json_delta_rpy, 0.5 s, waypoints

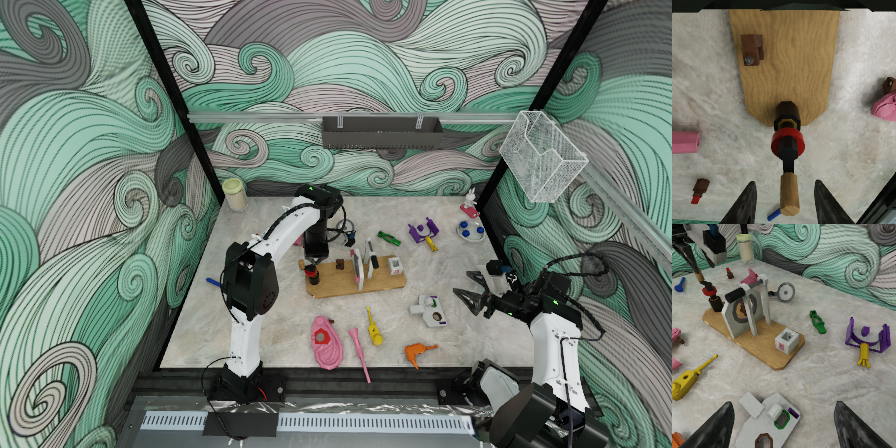R 230 -276 193, 66 66 -36, 71 -71 -1, 71. L 336 136 157, 0 8 -100, -99 -14 -1, 44. Camera -132 66 861, 65 1 -76, 1 -100 0

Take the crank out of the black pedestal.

{"right": {"position": {"x": -0.5, "y": 0.6, "z": 0.3}, "rotation": {"roll": -0.3, "pitch": -0.4, "yaw": 0.0}}, "left": {"position": {"x": -1.4, "y": 4.7, "z": -11.6}, "rotation": {"roll": 3.4, "pitch": 0.8, "yaw": 0.5}, "grip": 0.45}}
